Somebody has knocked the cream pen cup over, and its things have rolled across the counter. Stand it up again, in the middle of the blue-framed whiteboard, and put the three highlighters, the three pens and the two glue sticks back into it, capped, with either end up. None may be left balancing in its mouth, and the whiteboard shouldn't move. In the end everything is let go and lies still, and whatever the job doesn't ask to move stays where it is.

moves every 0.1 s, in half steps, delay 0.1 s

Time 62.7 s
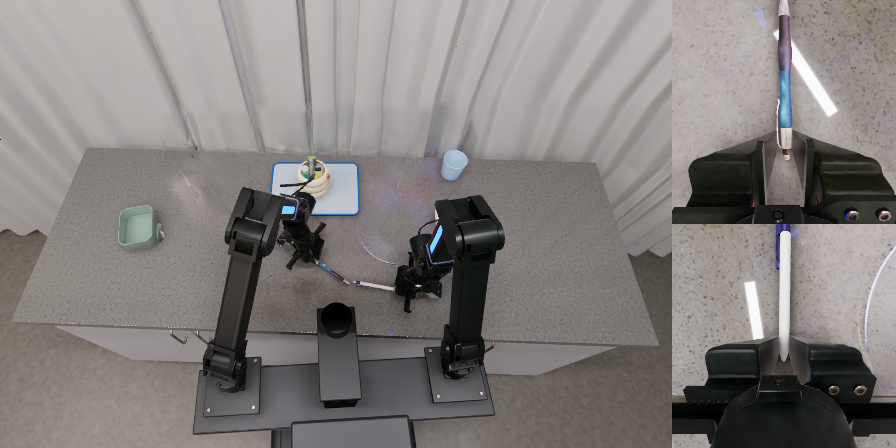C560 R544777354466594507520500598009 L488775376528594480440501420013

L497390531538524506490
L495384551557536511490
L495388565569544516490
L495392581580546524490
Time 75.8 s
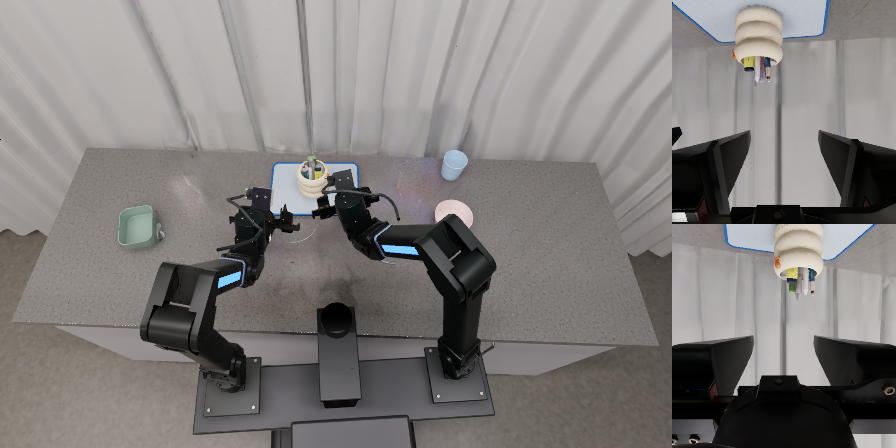C560 R504718404478543588403499476060 L462718392516542589402500518060

done
